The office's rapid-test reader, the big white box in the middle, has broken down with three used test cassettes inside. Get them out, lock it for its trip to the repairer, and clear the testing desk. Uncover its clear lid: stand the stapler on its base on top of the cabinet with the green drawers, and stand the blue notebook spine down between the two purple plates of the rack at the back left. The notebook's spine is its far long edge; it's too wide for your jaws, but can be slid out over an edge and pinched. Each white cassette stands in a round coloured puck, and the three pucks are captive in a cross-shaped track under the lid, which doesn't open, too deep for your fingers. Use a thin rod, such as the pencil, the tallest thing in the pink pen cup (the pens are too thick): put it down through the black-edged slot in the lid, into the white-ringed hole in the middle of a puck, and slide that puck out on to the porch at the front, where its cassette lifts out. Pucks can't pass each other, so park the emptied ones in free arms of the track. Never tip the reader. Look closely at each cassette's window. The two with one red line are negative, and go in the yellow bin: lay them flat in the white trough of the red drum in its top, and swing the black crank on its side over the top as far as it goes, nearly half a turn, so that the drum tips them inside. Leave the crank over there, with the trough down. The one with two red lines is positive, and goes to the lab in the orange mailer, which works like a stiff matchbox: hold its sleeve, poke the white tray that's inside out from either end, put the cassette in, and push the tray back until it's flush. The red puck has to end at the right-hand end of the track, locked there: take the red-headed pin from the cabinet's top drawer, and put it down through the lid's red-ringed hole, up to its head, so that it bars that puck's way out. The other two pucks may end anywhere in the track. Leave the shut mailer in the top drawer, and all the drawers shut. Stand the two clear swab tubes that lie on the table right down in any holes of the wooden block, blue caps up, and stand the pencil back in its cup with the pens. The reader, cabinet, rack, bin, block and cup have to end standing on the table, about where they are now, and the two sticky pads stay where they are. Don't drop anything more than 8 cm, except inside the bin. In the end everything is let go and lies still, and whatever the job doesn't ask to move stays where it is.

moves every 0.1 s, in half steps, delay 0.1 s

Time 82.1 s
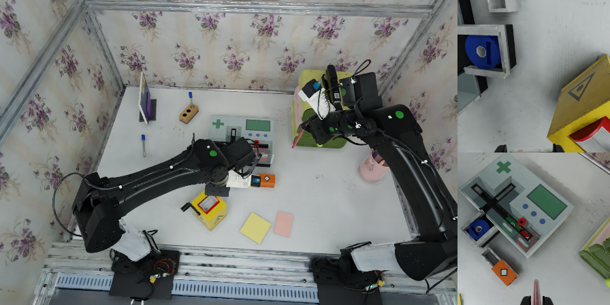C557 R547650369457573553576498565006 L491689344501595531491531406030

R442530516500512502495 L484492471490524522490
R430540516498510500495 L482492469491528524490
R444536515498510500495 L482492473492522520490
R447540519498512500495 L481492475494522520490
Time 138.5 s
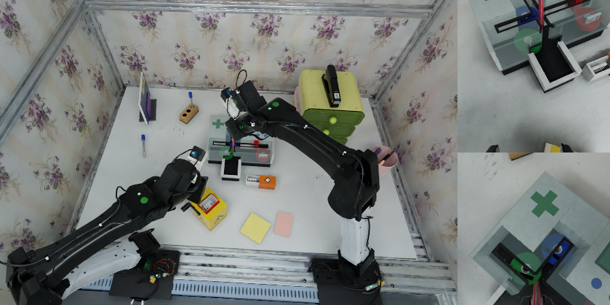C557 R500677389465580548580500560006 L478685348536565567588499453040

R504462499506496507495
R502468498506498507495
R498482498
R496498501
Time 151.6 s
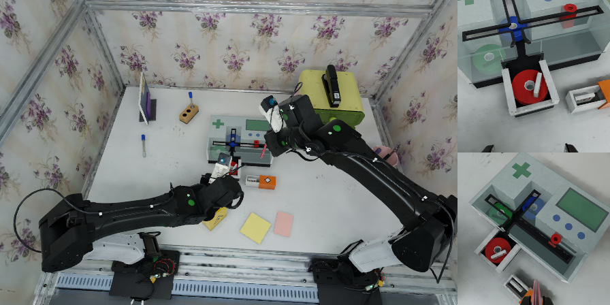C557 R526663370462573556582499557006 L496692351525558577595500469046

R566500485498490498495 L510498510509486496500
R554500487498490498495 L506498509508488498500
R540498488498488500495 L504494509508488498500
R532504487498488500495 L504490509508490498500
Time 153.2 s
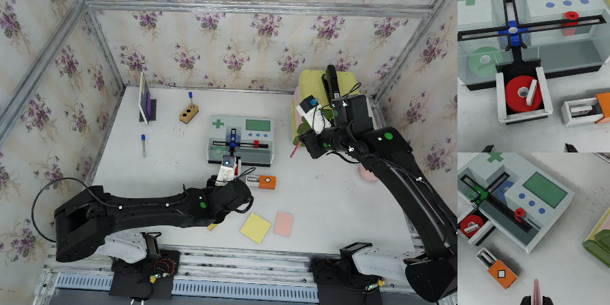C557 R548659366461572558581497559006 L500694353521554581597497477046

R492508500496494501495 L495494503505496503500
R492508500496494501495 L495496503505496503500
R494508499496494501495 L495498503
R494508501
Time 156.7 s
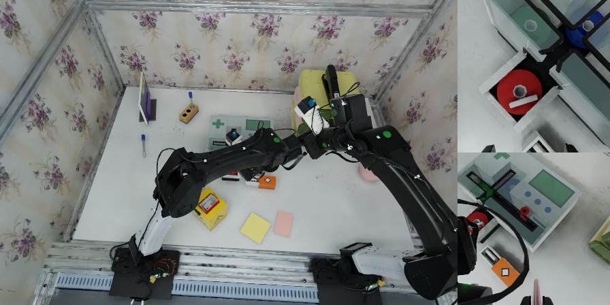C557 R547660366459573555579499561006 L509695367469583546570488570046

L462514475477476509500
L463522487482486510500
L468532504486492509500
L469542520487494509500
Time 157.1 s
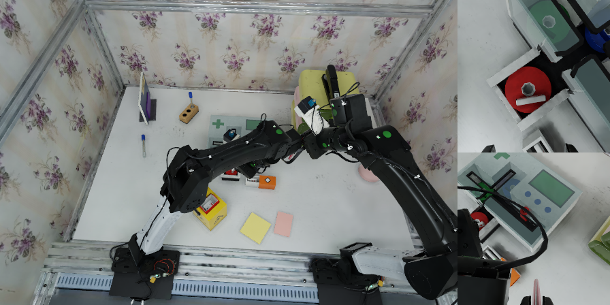C557 R547660366459573555579499561006 L507696367465586537562492578046

L473550528487496509500
L477552519487498509500
L482552510489500508500
L482540500489500508500
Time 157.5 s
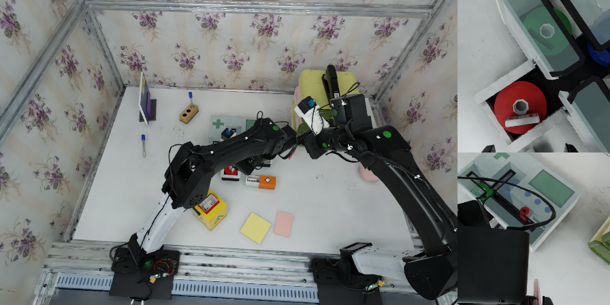C557 R547660366459573555579499561006 L506701372464586535559493580046

L480540494489502508500
L478540494489500508500
L474542495489500508500
L477538497489500508500
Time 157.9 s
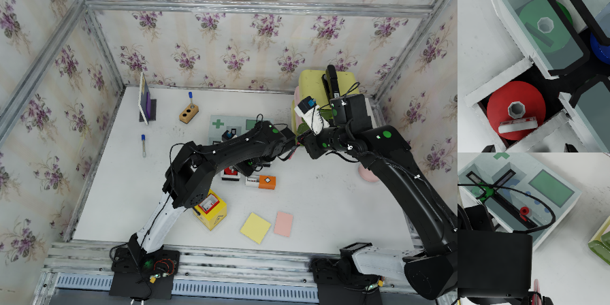C557 R547660366459573555579499561006 L506705372464587535560493580046

L476536495489500508500
L476536495489500508500
L474536493490500510500
L474530493490500510500
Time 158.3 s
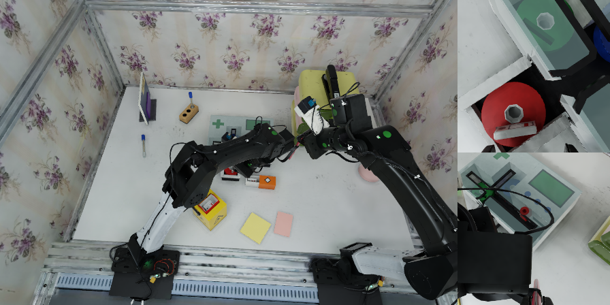C557 R547660366459573555579499561006 L506707373464587535560492580046

L474526493490500510500
L474522493490500510500
L474522491488500511500
L474522491488500511500
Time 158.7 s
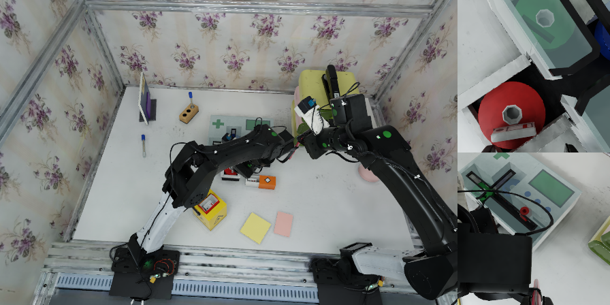C557 R547660366459573555579499561006 L506708373465587535560492580046

L474520491488500511500
L476518491490500510500
L482512491491500508500
L488508490493500506500
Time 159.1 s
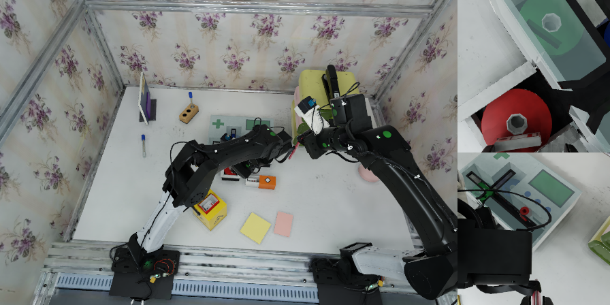C557 R547660366459573555579499561006 L504710373463586534560495580046

L490508490495498503500
L491506494495498503500
L495506495
L495506495
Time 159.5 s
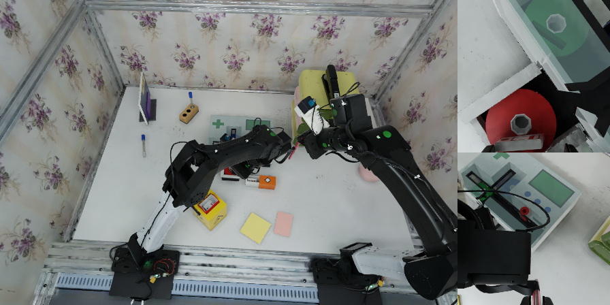C557 R547660366459573555579499561006 L503710373462586533560497580046

L495506495
L495506497
L495504497
L498504498
L498504498
L498504498
L498504498
L498504498
L498504498
L498504498
L498504498
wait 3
L492504500
L485504499
L481504498
L479506496
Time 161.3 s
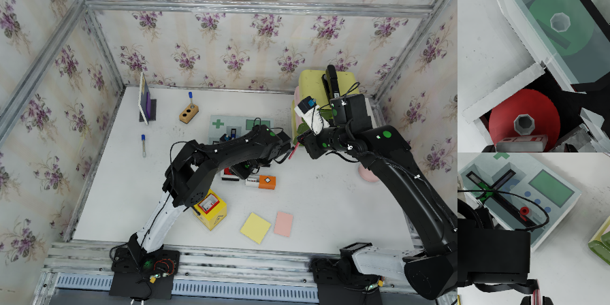C557 R547660366459573555579499561006 L502711372461587531560499580046

L493494504
L507486505507504494500
L507486505505504493500
L507486505505504493500
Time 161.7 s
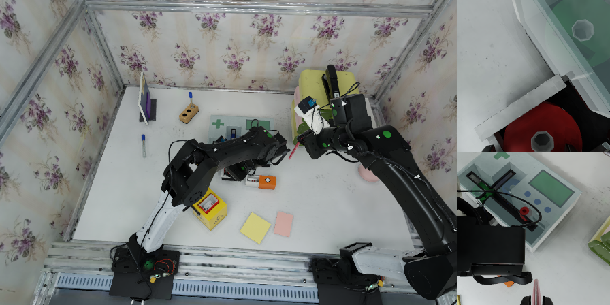C557 R547660366459573555579499561006 L499713371458586529559502581046

L507486505505504495500
L507486505505504495500
L507486505505504495500
L507486505505504495500
L507486505505504495500
L507486505505504495500
L507486505505504495500
L507486505505504495500
L507486505505504495500
L507482505505504495500
L507476505505504495500
L507480505505504495500
L507482505505504495500
L507482505505504495500
L507482505505504495500
L507482505505504495500
L507482505505502495500
L507482505505504495500
L507482505505504495500
L507482505505504495500
L507482505505504495500
L507482505505502495500
L507484505505502495500
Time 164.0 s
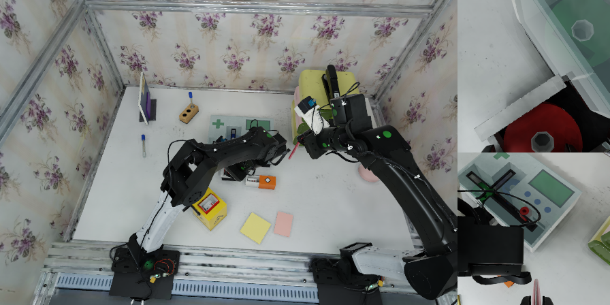C557 R547660366459573555579499561006 L499713371459586529559501581046

L507484505505502495500
L507484505505502495500
L507484505505500495500
L507484505505500495500
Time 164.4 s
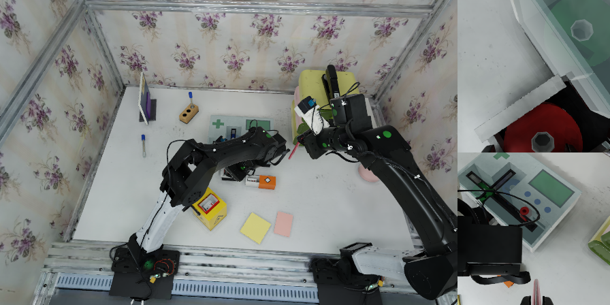C557 R547660366459573555579499561006 L499713371459586529560501580046

L507486505
L507488505
L507492505
L505496505
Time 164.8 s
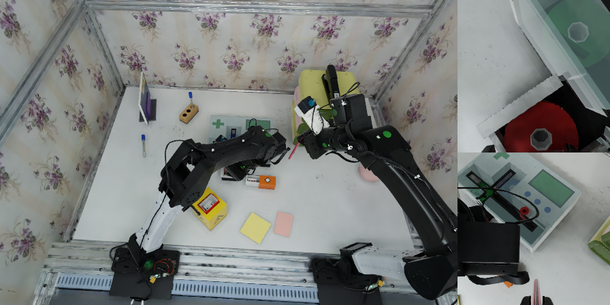C557 R547660366459573555579499561006 L499711371460587530560500580046

L505498503
L505498503
L505498503502500500460
L505498503502500500460
L497500495498500502471
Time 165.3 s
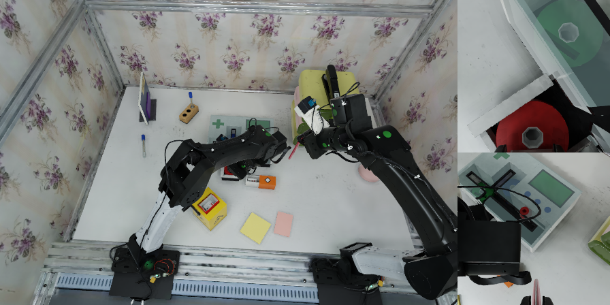C557 R547660366459573555579499561006 L500711372462587532560497580030

L497502495496500503471
L497502496498500502471
L497482496
L497462496
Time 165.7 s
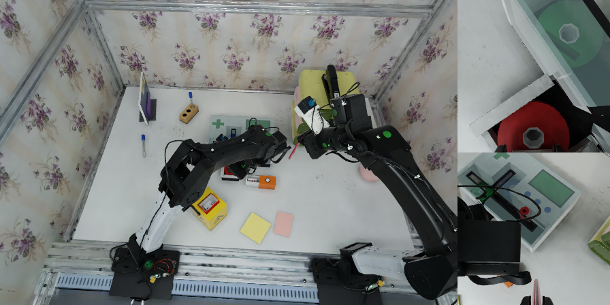C557 R547660366459573555579499561006 L500710372461587532560497580030

L491436487495500497490
L487420478493500493490
L486418472490502490490
L487432466487502486490
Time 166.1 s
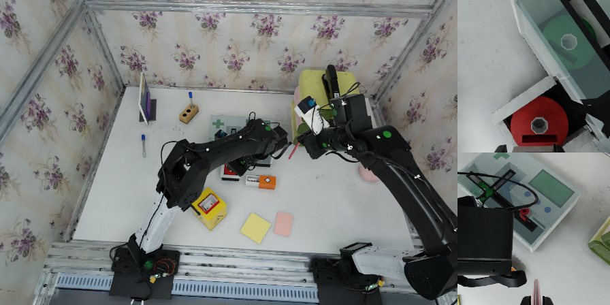C557 R547660366459573555579499561006 L499702371462588530560498580030

L484454460484504483490
L481472455480504484490
L478480453478506482490
L483482455478506480490
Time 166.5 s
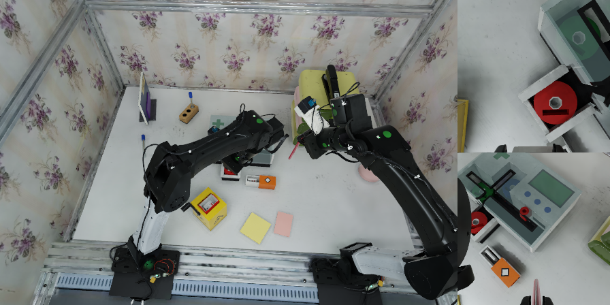C557 R547660366459573555579499561006 L497692364470592525560498580030

L485484456480506480490
L487482456480506480490
L487482456480506480490
L487482456479504478490
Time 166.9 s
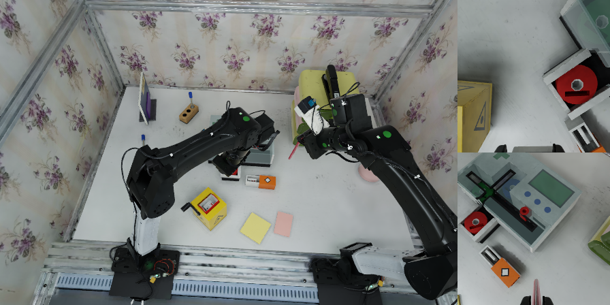C557 R547660366459573555579499561006 L494688358480596517562499579030

L487482454479504478490
L487482454479506478490
L489482455479506478490
L489486457479506478490
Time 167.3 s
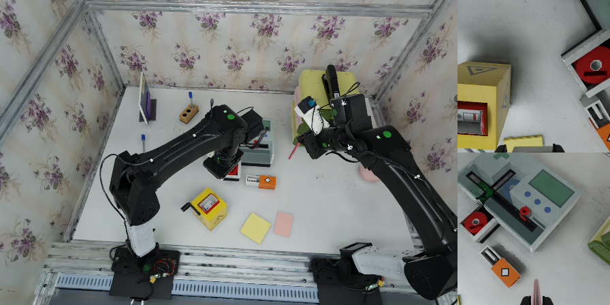C557 R547660366459573555579499561006 L491683351490599509563499578030

L490488459479506478490
R470504502 L492494463482506481490
R440508506 L496496468484506483490
R416512511498500502495 L499496474484506483490
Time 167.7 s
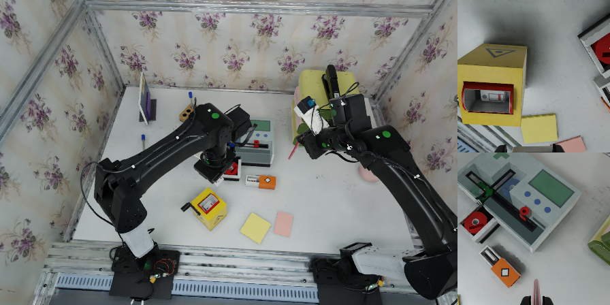C557 R546660366459573555579498562006 L488680344500600501564500577030

R433506513 L500500482487504486490
R438504519501508504495 L496504480486504482490
R435500519501510504495 L492508473482506479490
R418502521501508504495 L490508469480506473490
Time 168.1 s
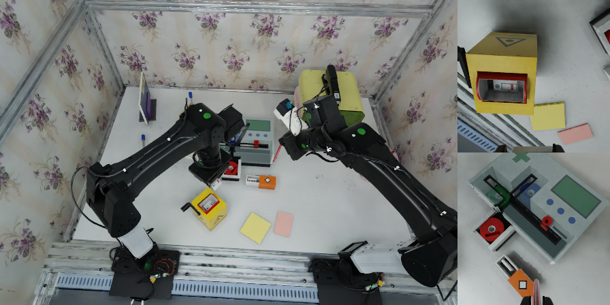C557 R533663366458574552577499564006 L486679341505600494565501576030

R438502519501508504495 L500506480485506476490
R441504520501510504495 L503514483485508475490
R436502519501510504495 L504524489482508473490
R418502521501508504495 L500534488480508469490
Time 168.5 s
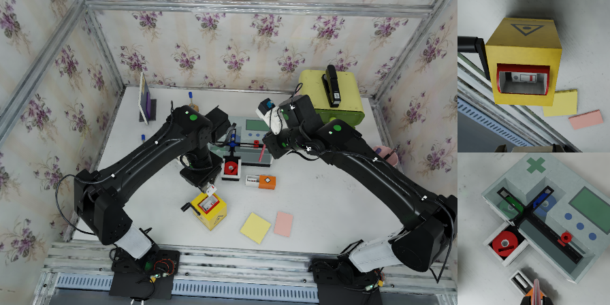C557 R522664368458575551577500564006 L482680336514598485565502576030

R436504515499506504495 L507526494486506472490
R442518518496508501495 L512522500491508473490
R444526517496508499495 L515520505495506475490
R453524518497508496495 L514520507496506478490
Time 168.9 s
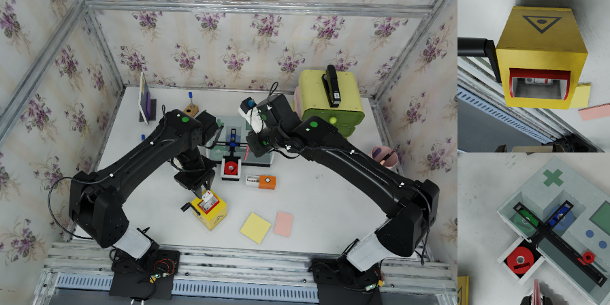C557 R510666370457575550577501564006 L480684334522595476567504575030

R453534510495506497495 L512522510496504480490
R466532511495506497495 L512522510496504480490
R470526512498506498495 L510522510496504482490
R475526509 L510524508496504482490
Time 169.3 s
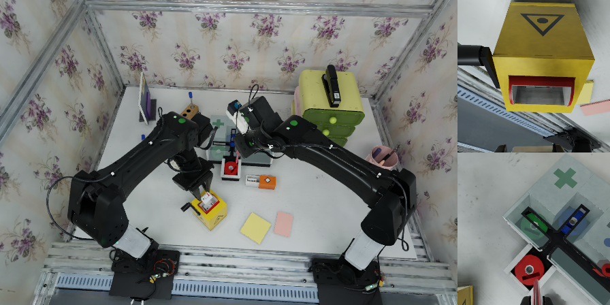C557 R503671372460578548578501563006 L480687333527592472567503574030

R481526506 L510524510496504480490
R485522505 L508526509494502483490
R489528506 L510518510497502484490
R493536504 L514512509500502488490
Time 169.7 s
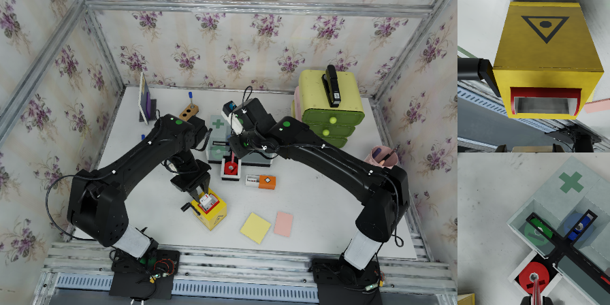C557 R500673373459577549578501563006 L479690333531590469568502573030

R494542501497504495495 L514510509500502490490
R498538498497504495495 L514510509500502492490
R498536500497504495495 L512510510498500492490
R500536500495504495495 L512510508499500494490
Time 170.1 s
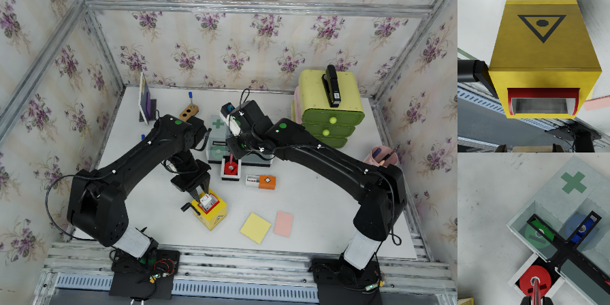C557 R499675373459577549578501563006 L479690334532589469569500573030

R500534500495504495495 L510510508
R502532500495504495495 L507510505
R502526498497504496495 L503508504
R504522497
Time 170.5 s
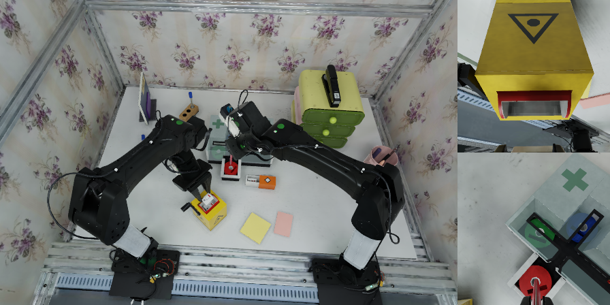C557 R499677373460577549578501562006 L480691334534588469569499572030

R504522497
R504522497
R504518497
R502512500
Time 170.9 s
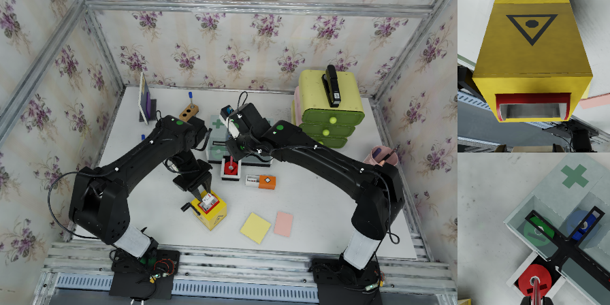C557 R499678373461578549579501562006 L481691335535588469569499573030

R500508500
R500504500
hold
hold
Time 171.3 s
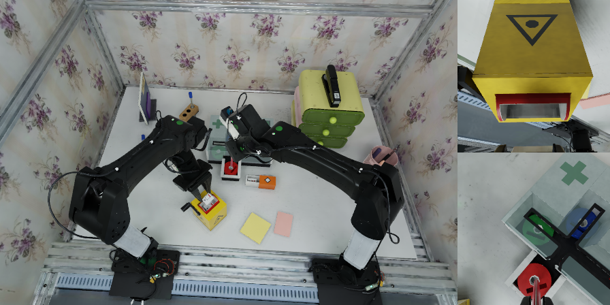C557 R499679373462578549579501561006 L481691334535588468569499573030

hold
R498504498 L502512500
R496508499 L504524499
R494508499498498498495 L504536499
R496508501 L507540503
R496506503 L507526505
R496504503 L510514508
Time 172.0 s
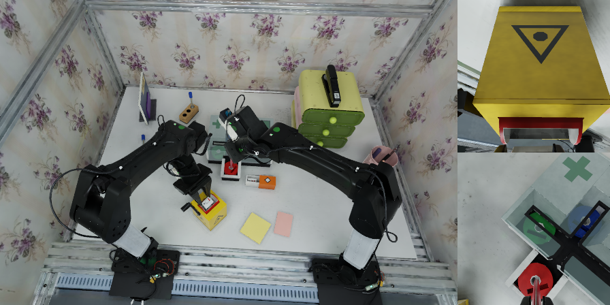C557 R498682373463579548579500561006 L480696333534588467569501573030

R495510503498500498495 L507504507
R495518503497500496495 L507502505
R496516509 L504500501
R499504515 L504500501
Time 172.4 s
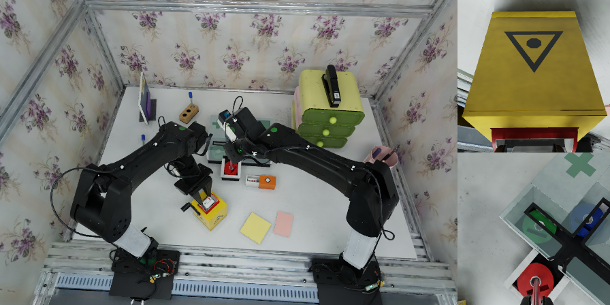C557 R498684373464580547579500561006 L481697334534588468569499573030

R503494526504498499495
R508492537508498500495
R510494547506496499495
R511498555
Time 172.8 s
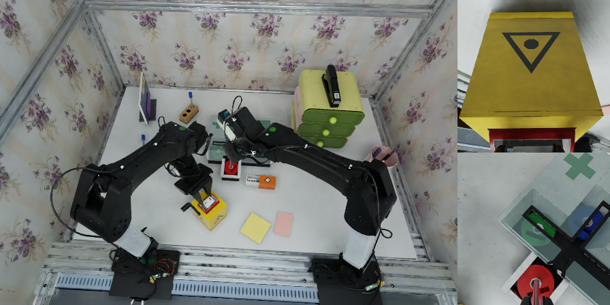C557 R498684375464580548579499561006 L481697335535588469569499573030

R509498553500496498495
R506500548496496499495
R503498544493494497495
R504498540491494498495
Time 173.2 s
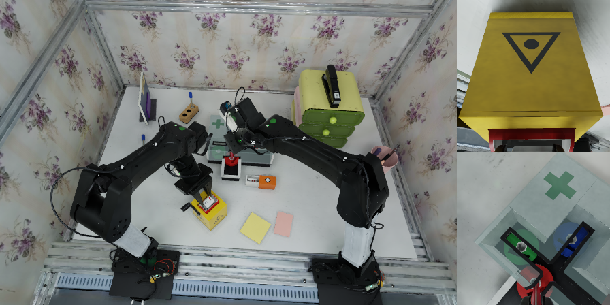C557 R499684384464579550580499560006 L481697335535588469568499573030

R505498536494494499495
R504496532496496501495
R504496518496494499495
R506494507498494498495
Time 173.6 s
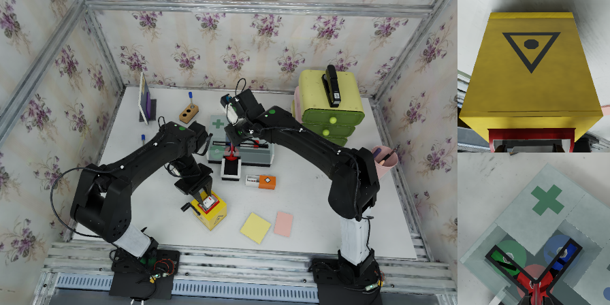C557 R499684391464579549580500559006 L481697335535588469568499573030

R507492496
R515492495
R521492494
R523492491
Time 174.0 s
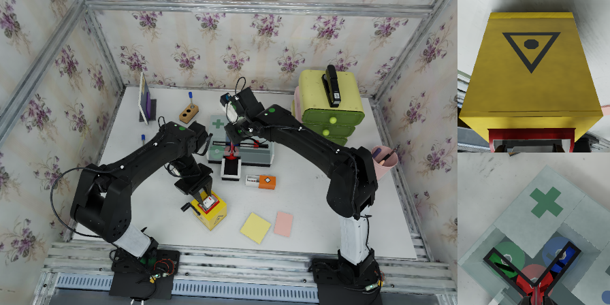C557 R499684391464580548580500560006 L481697335535588469568499573030

R529492490
R533494491
R537494491
R535494491
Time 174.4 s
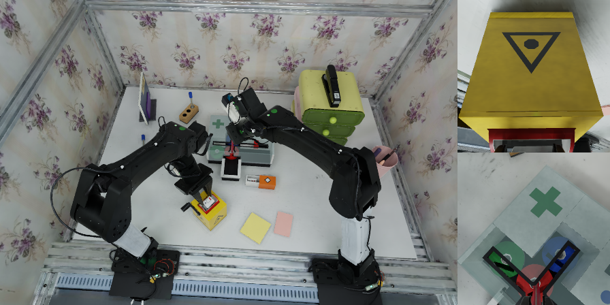C557 R500684391462579548580501561006 L481697335535588469568499573030

R531494490497498495495
R527494491497498495495
R527494491497498495495
R527494491497498495495
R527494491497498495495
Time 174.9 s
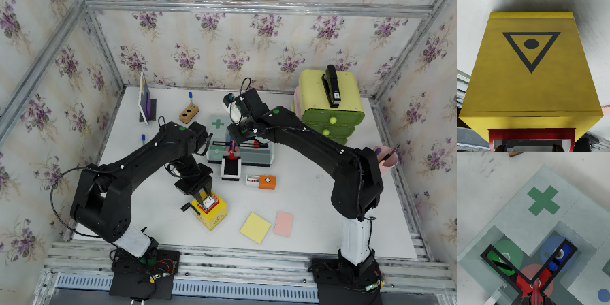C557 R501684391461579548579502561006 L481697335535588469568499573030

R525494491497500495495
R521494494
R512494498
R500494498
